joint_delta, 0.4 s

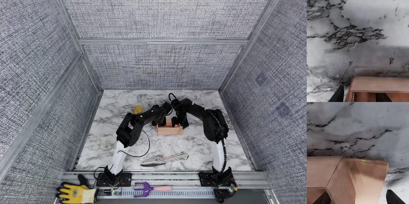R joints 27 125 95 -68 -4 26, 334 -118 20, -15 0 -99, 1 -100 -1, 71. L joints -40 126 96 -51 -10 -39, 367 35 17, 23 3 -97, 1 -100 -3, 40. Camera -124 72 881, 64 0 -77, 0 -100 0

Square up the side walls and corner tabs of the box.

R482486481506502483501 L501516497511497501499
